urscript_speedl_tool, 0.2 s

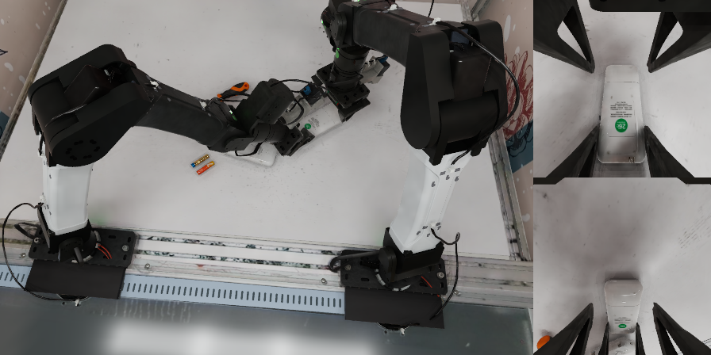R 155 658 454, 0 100 -1, 52 -1 -85, 74. L 82 681 408, 66 65 38, 51 -2 -86, 54. Camera 700, 0 92 39, 100 0 0

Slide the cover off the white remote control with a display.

speedl(in_tool([0.000, 0.001, -0.003, 0.00, 0.00, 0.00]), a=5) # right
rq_move(52) # right
speedl(in_tool([-0.001, 0.001, -0.001, -0.02, 0.00, 0.02]), a=5) # left
rq_move(147) # left
